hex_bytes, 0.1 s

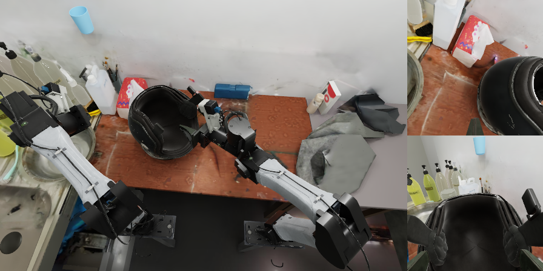R -35 598 402, -78 9 62, 62 10 78, 91. L -358 582 399, 11 68 73, 89 -38 23, 0. Camera 890, 0 87 50, 100 0 0

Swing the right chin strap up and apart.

8017F87D880080080001A800800800800800800FFF
